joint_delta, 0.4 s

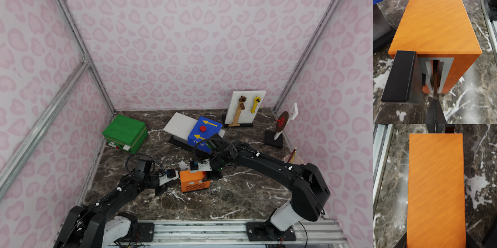R joints 42 92 69 -48 -24 -54, 212 -16 123, -8 50 -87, 99 17 1, 50. L joints -17 65 21 -12 47 49, 189 118 74, 15 -81 -56, -99 -17 -1, 0. Camera -111 64 887, 64 -1 -77, -1 -100 0

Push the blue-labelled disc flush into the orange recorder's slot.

R500500500500500500457 L495508501506495495500
